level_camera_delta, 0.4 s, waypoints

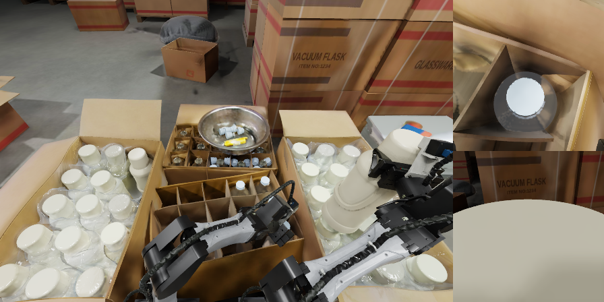R 437 367 351, 20 2 98, 98 2 -20, 87. L 217 727 333, 56 76 34, 53 -2 -85, 92. Camera 1142, 2 71 70, 100 -2 0

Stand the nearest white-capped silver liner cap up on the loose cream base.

R522497476501510499460 L507534512503496500501
